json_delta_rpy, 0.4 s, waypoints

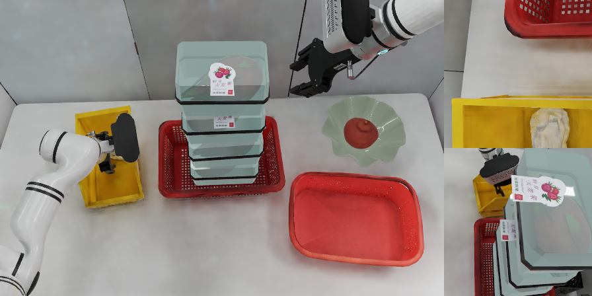R 460 -128 408, 23 49 -84, 97 -4 24, 38. L 499 286 79, 47 6 -88, -86 -17 -48, 58. Camera -3 3 967, 50 0 -87, 0 -100 -1

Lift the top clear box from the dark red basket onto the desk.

{"right": {"position": {"x": -0.8, "y": -0.4, "z": -1.5}, "rotation": {"roll": -0.3, "pitch": 0.1, "yaw": 0.1}, "grip": 0.60}, "left": {"position": {"x": -2.3, "y": -1.7, "z": 10.7}, "rotation": {"roll": -0.4, "pitch": 0.1, "yaw": -0.1}}}
